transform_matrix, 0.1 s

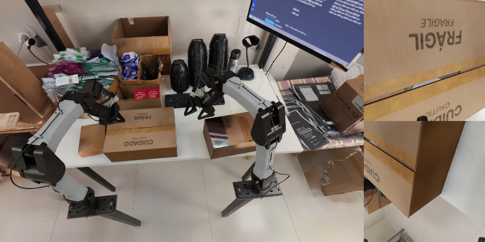R 313 -116 199, -17 65 -74, 15 -73 -67, 91. L 326 214 198, 13 -51 -85, -5 -86 51, 0. Camera -179 -32 907, 55 -3 -83, -10 -99 -3
right matrix: 0.974 0.153 -0.168 0.313 0.226 -0.728 0.647 -0.116 -0.023 -0.668 -0.743 0.199; gripper: 0.091
left matrix: 0.990 -0.049 0.134 0.326 0.027 -0.859 -0.511 0.214 0.140 0.509 -0.849 0.198; gripper: 0.000

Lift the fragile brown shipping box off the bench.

right matrix: 0.966 0.178 -0.190 0.314 0.259 -0.711 0.653 -0.095 -0.019 -0.680 -0.733 0.191; gripper: 0.092
left matrix: 0.991 -0.045 0.127 0.321 0.028 -0.856 -0.516 0.254 0.132 0.515 -0.847 0.189
